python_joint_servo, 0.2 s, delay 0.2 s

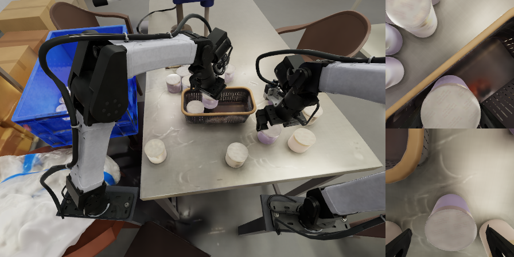R joints 14 86 54 -51 0 1, 264 -233 71, 13 4 -99, 24 -97 -1, 92. L joints -40 125 106 -49 -2 -5, 393 -24 90, 30 -20 -93, -57 -82 -1, 66. Camera -80 -1 562, 55 6 -83, 6 -100 -3
right.servo_j([0.241, 1.504, 0.946, -0.887, -0.002, 0.009])
right.gripper.move(0.092)
left.servo_j([-0.704, 2.184, 1.842, -0.863, -0.032, -0.087])
left.gripper.move(0.066)

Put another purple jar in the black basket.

right.servo_j([0.241, 1.522, 0.928, -0.865, 0.008, 0.016])
left.servo_j([-0.702, 2.195, 1.782, -0.802, -0.029, -0.086])
left.gripper.move(0.055)
